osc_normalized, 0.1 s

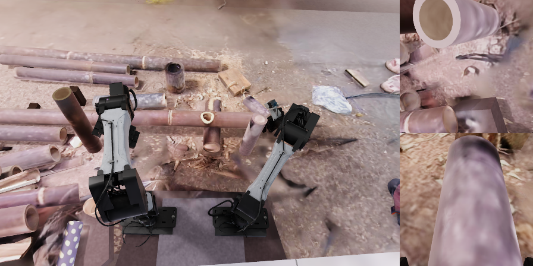R 498 -329 23, 69 52 -50, 62 -78 5, 91. L 219 290 235, 8 42 -90, -13 -89 -43, 94. Camera -184 -1 938, 53 -1 -85, 2 -100 3

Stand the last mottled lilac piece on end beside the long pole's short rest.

[0.002, 0.000, -0.003, 0.000, 0.000, 0.000, -0.94, 0.000, 0.000, 0.000, 0.000, 0.000, 0.000, -1.00]
